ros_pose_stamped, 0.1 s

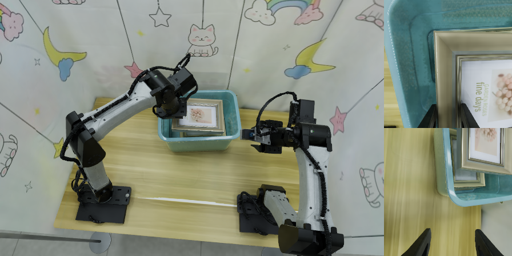R 184 -233 243, 34 50 -79, 92 0 40, 52. L 272 47 210, 23 -8 -97, 5 -99 9, 27. Camera -162 -40 955, 46 3 -89, 7 -100 1
right_pose: {position: {x: 0.1842, y: -0.2334, z: 0.2430}, orientation: {x: -0.631, y: -0.707, z: -0.318, w: 0.041}}
right_gripper: {position: 0.0524}
left_pose: {position: {x: 0.2719, y: 0.0470, z: 0.2097}, orientation: {x: 0.992, y: 0.028, z: 0.112, w: 0.044}}
left_gripper: {position: 0.0267}

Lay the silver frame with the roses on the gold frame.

right_pose: {position: {x: 0.1841, y: -0.2334, z: 0.2430}, orientation: {x: -0.631, y: -0.707, z: -0.317, w: 0.041}}
right_gripper: {position: 0.0519}
left_pose: {position: {x: 0.2863, y: 0.0321, z: 0.1925}, orientation: {x: 0.987, y: 0.063, z: 0.140, w: 0.057}}
left_gripper: {position: 0.0000}
